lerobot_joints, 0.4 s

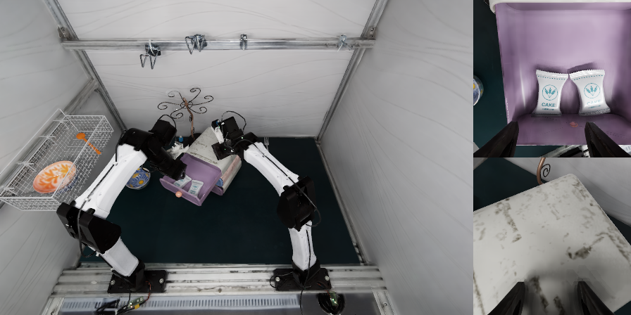R joints 33 116 115 -45 0 0, 462 2 240, 57 38 -73, 55 -83 0, 57. L joints -23 97 107 -84 2 7, 326 171 256, 22 -13 -97, -49 -87 1, 65. Camera -123 -55 892, 63 -1 -77, -1 -100 0
{"right_j1.pos": 33.2, "right_j2.pos": 116.3, "right_j3.pos": 114.6, "right_j4.pos": -44.7, "right_j5.pos": -0.1, "right_j6.pos": -0.1, "right_grip.pos": 64, "left_j1.pos": -22.6, "left_j2.pos": 97.3, "left_j3.pos": 107.0, "left_j4.pos": -84.2, "left_j5.pos": 1.9, "left_j6.pos": 7.3, "left_grip.pos": 73}

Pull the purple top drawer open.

{"right_j1.pos": 33.2, "right_j2.pos": 116.6, "right_j3.pos": 114.4, "right_j4.pos": -45.9, "right_j5.pos": -0.1, "right_j6.pos": -0.1, "right_grip.pos": 63, "left_j1.pos": -22.6, "left_j2.pos": 97.7, "left_j3.pos": 106.3, "left_j4.pos": -84.8, "left_j5.pos": 1.5, "left_j6.pos": 7.4, "left_grip.pos": 74}
